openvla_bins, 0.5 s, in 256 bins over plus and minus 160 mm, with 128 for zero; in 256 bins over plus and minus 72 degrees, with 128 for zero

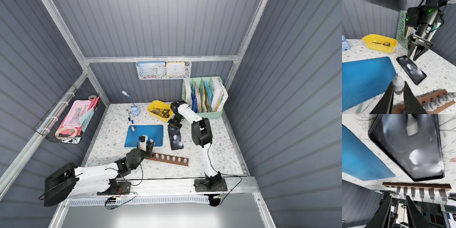R 0 138 910, -35 82 45, 87 47 -17, 27. L -129 192 811, 45 -49 75, 89 17 -42, 20. Camera 892, -1 -63 -77

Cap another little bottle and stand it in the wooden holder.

150 107 174 161 130 93 76 139 167 131 136 115 115 41
